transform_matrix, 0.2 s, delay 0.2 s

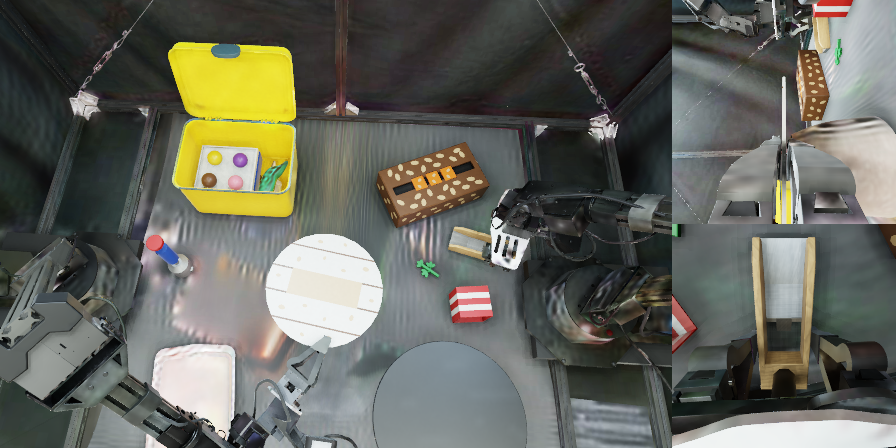R 116 -319 27, -2 -9 -100, 96 -29 0, 46. L -94 1 124, 81 -58 -4, -2 3 -100, 3. Camera -189 -24 871, 37 2 -93, 6 -100 0
right matrix: 0.294 0.956 -0.023 0.116 0.951 -0.295 -0.090 -0.319 -0.093 0.004 -0.996 0.027; gripper: 0.046
left matrix: -0.581 -0.025 0.814 -0.094 -0.814 0.031 -0.580 0.001 -0.011 -0.999 -0.038 0.124; gripper: 0.003

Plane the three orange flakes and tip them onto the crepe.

right matrix: 0.294 0.956 -0.025 0.116 0.951 -0.295 -0.090 -0.319 -0.094 0.003 -0.996 0.027; gripper: 0.033
left matrix: -0.463 -0.020 0.886 -0.087 -0.886 0.007 -0.463 0.003 0.003 -1.000 -0.021 0.132; gripper: 0.000
